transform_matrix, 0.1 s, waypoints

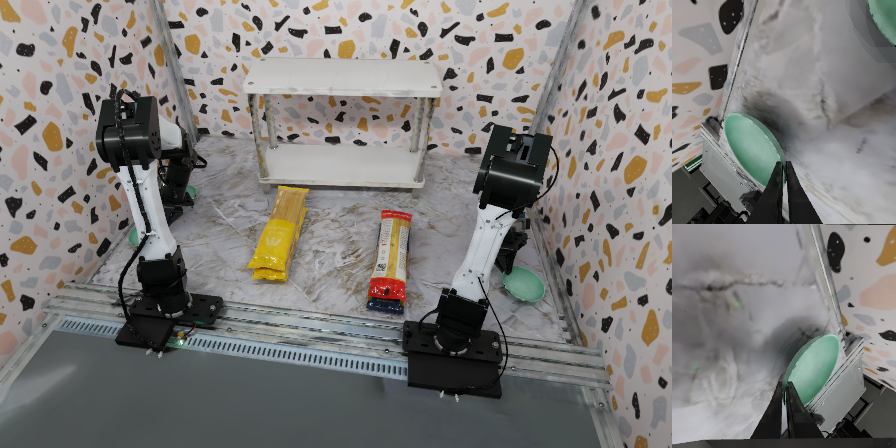R 209 -443 38, -31 -37 -88, -56 -68 48, 5. L 244 445 36, -31 36 -88, 56 -68 -47, 5. Camera -476 -133 770, 73 11 -68, 15 -99 0
right matrix: 0.768 -0.562 -0.307 0.209 -0.640 -0.676 -0.366 -0.443 -0.002 0.478 -0.879 0.038; gripper: 0.005
left matrix: 0.767 0.562 -0.308 0.244 0.641 -0.679 0.357 0.445 -0.009 -0.472 -0.882 0.036; gripper: 0.005

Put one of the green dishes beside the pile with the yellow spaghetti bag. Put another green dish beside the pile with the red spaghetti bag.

right matrix: 0.769 -0.568 -0.294 0.209 -0.639 -0.678 -0.364 -0.437 0.007 0.467 -0.884 0.072; gripper: 0.000
left matrix: 0.769 0.565 -0.299 0.242 0.640 -0.677 0.364 0.440 0.004 -0.471 -0.882 0.074; gripper: 0.000
